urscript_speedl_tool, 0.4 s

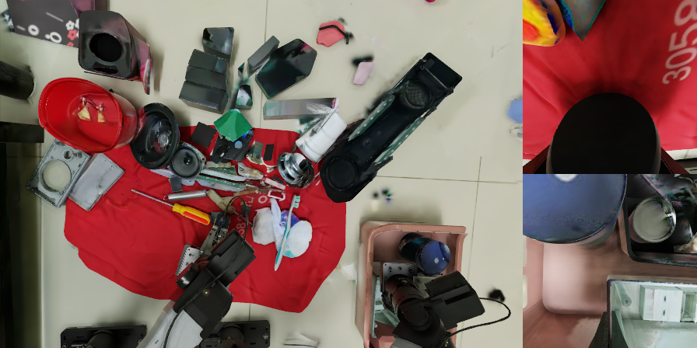R 363 615 -277, 32 95 -2, 3 -3 -100, 2. L -69 651 -252, -6 98 -19, 95 0 -32, 70. Camera 693, 9 99 -7, 100 -9 0

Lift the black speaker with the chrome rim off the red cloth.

speedl(in_tool([-0.022, 0.003, 0.033, -0.01, -0.04, 0.00]), a=5) # right
rq_move(255) # right
speedl(in_tool([0.013, 0.010, -0.138, -0.22, 0.14, -0.09]), a=5) # left
rq_move(111) # left
